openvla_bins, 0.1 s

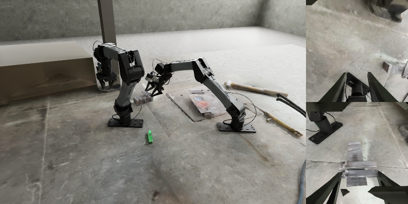R -25 -63 1303, -72 69 -4, -47 -45 76, 84. L -277 -94 1152, -13 74 66, 79 -32 52, 49. Camera 675, 0 -85 -52

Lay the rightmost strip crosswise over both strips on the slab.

129 120 123 131 127 131 120 128 128 128 128 128 128 136
